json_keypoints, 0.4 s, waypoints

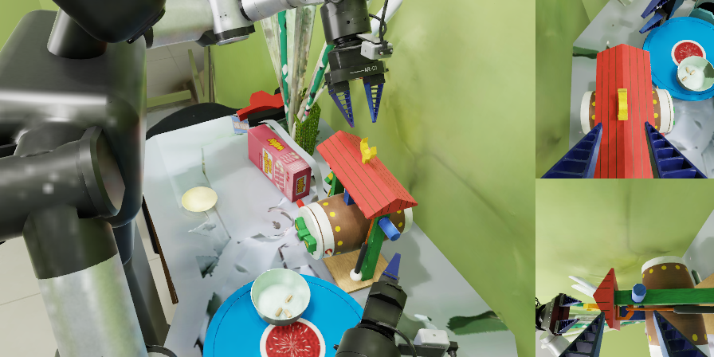R 474 -205 232, 65 76 0, 0 0 -100, 52. L 485 45 376, 10 -61 -78, -99 -15 -1, 46. Camera 169 -611 851, 14 73 -67, 98 -19 0
{"right": {"points": [396.8, -296.6, 232.2, 474.5, -205.0, 267.7, 474.4, -205.2, 195.9]}, "left": {"points": [473.0, 118.5, 469.9, 452.8, 39.8, 375.6, 518.1, 49.9, 376.5]}}

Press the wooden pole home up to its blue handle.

{"right": {"points": [394.5, -301.0, 233.7, 472.2, -209.6, 269.8, 472.2, -209.6, 197.5]}, "left": {"points": [472.8, 118.6, 469.7, 452.9, 39.9, 375.4, 517.9, 49.8, 376.4]}}
